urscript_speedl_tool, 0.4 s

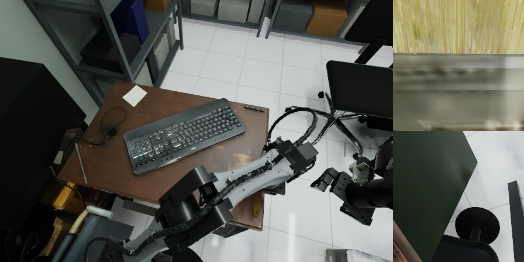R 365 572 117, -12 98 15, 75 19 -63, 93. L 203 654 163, 1 100 0, 97 -1 -23, 22. Camera 705, 0 87 50, 100 0 0

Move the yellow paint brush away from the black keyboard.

speedl(in_tool([0.000, 0.000, 0.000, 0.00, 0.00, 0.00]), a=5) # right
rq_move(0) # right
speedl(in_tool([0.002, -0.002, 0.028, 0.01, 0.00, 0.00]), a=5) # left
rq_move(255) # left
